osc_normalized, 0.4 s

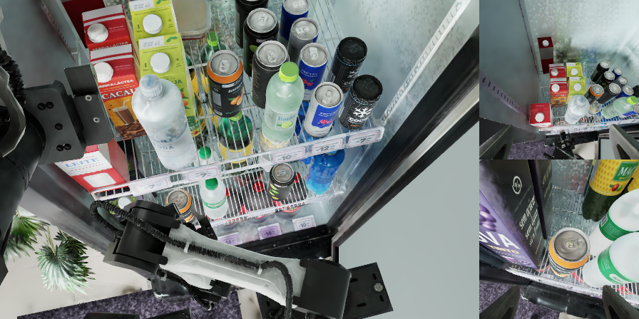R 246 64 180, 79 13 -61, 21 -97 7, 82. L 236 117 849, 84 -10 -54, -9 -99 5, 94. Camera -17 -15 1210, 35 -8 -93, -23 -97 0

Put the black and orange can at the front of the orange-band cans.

[0.000, 0.004, 0.000, -0.005, 0.003, 0.001, -0.73, 0.000, 0.000, 0.000, 0.000, 0.000, 0.000, -1.00]
